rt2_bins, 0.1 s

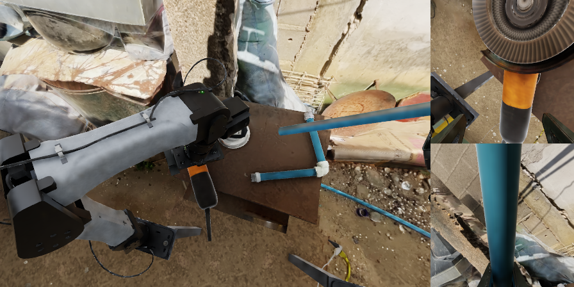R 314 -222 349, 97 17 17, 24 -65 -72, 20. L 221 189 123, -7 35 -94, 59 -74 -32, 86. Camera 94 23 615, 35 21 -91, 25 -96 -13

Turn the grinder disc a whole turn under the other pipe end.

0 127 139 129 129 127 131 255 133 130 132 120 128 132 16
